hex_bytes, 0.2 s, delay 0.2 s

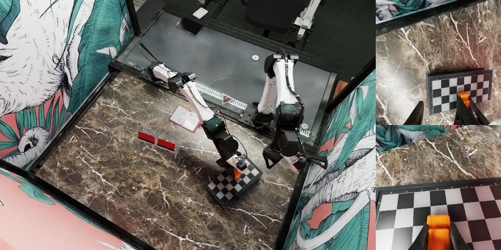R 208 1087 311, 44 64 -64, -82 0 -57, 25. L 342 978 322, -2 91 -40, -74 -29 -61, 45. Camera 1150, 0 89 45, 100 1 0

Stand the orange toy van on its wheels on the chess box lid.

7FD7FE806800800800C6C80080080080080080082F
